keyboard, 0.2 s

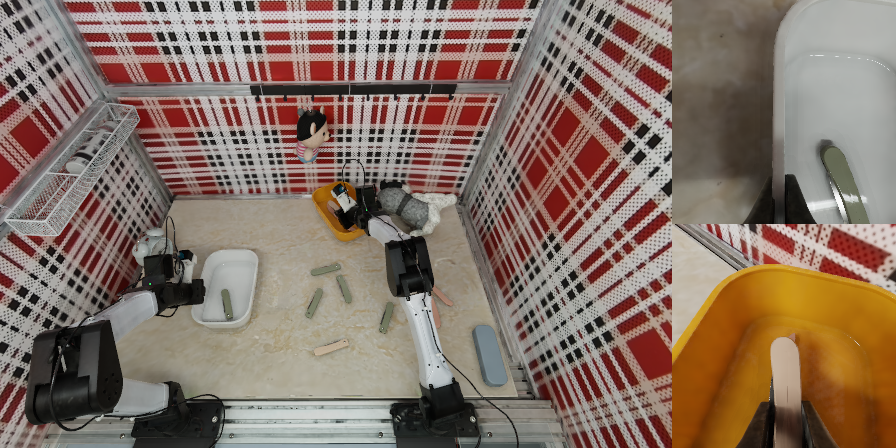R 13 863 770, -52 57 64, 74 -9 67, 21. L -403 843 442, 11 84 53, 99 -14 0, 5. Camera 902, 0 77 64, 100 0 0

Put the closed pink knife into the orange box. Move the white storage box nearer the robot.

R> a1 r1 w1 x12 L> a1 f1 s1 x5
